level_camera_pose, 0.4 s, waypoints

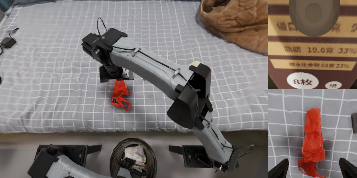R -77 467 267, 0 98 18, 100 -1 9, 92. L -29 942 -157, 19 98 -3, -22 1 -98, 49. Camera 1113, -1 91 41, 100 1 0
R481617317500598518600499509092 L493736211519598497478501402049

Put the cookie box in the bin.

R481626314501598519600498508092 L492735210519598497478501402071
